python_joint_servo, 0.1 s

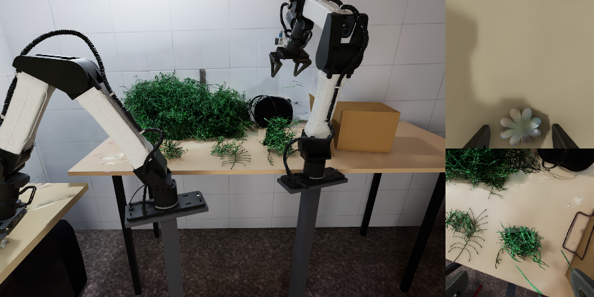R joints -12 76 97 -84 -7 -12, 273 -266 370, 47 3 -88, 3 -100 -1, 94. L joints 80 119 62 -10 2 0, 76 648 19, 10 38 -92, 98 -18 3, 57. Camera -587 265 471, 88 -29 -38, -32 -95 -1
right.servo_j([-0.205, 1.332, 1.695, -1.462, -0.121, -0.204])
right.gripper.move(0.094)
left.servo_j([1.404, 2.079, 1.077, -0.173, 0.031, 0.005])
left.gripper.move(0.057)

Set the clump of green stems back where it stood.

left.servo_j([1.402, 2.085, 1.077, -0.145, 0.006, 0.003])
